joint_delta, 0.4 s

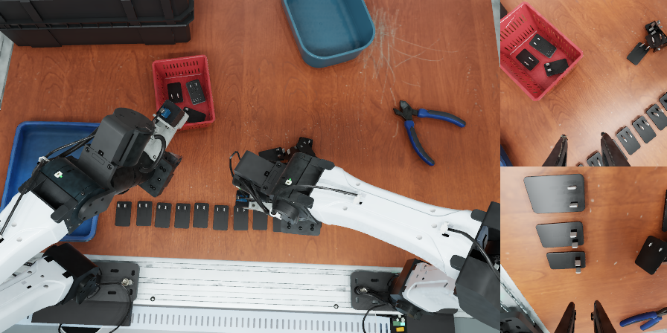R joints 61 92 61 -66 11 -24, 146 -106 77, 11 -19 -97, 99 -5 12, 18. L joints -35 58 40 -36 0 0, 221 144 131, 46 -33 -82, -58 -82 0, 30. Camera 8 4 855, 26 -1 -96, 4 -100 2

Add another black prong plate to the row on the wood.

R419384442543541601501 L456515497520461449531
